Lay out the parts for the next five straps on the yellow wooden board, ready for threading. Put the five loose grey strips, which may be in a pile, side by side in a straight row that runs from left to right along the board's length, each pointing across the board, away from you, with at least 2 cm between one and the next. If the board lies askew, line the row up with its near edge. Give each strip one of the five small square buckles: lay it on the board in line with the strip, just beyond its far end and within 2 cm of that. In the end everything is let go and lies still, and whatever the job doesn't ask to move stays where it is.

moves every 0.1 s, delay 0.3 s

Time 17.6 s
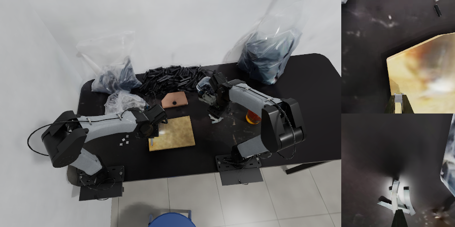C562 R549701355498599512567492574000 L473711333500597525600499504010

L501494510505496501491
L500495510505497502491
L500494510505498502491
L500494510505498501491
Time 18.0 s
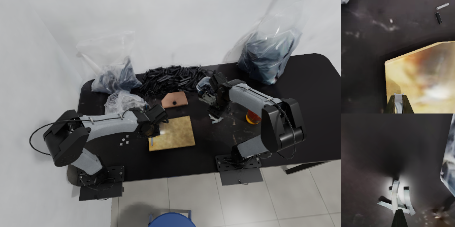C562 R549701355498599512567492574000 L474711334501597526600498506010

L501493509505498501491
L502494507503499500491
L502496505
L501499501
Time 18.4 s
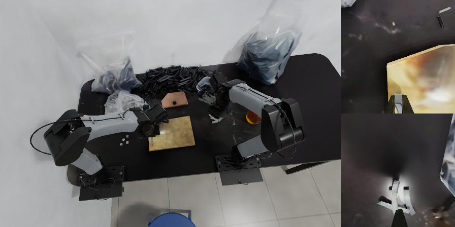C562 R549701355498599512567492574000 L473710335499596528600499508010

hold
hold
L499503499499500501491
L499506498
